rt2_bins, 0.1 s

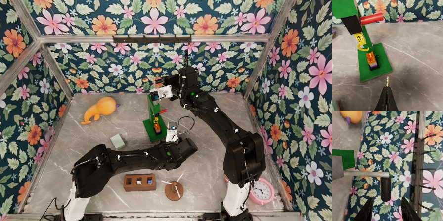R 501 -50 323, 75 57 -33, 31 13 94, 40. L 334 -74 133, 88 7 -47, 4 -100 -7, 1. Camera -125 -60 885, 64 0 -77, -1 -100 -1

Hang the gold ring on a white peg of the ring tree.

0 128 128 128 128 128 128 145 109 126 132 128 140 108 255
